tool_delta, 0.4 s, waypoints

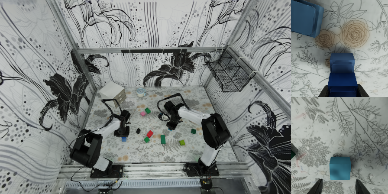R 195 851 406, 0 100 0, 54 0 84, 47. L -170 861 337, -1 100 0, 100 1 3, 30. Camera 906, -1 77 64, 100 1 0

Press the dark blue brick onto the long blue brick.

R500501507500499500501 L500500507501501500470
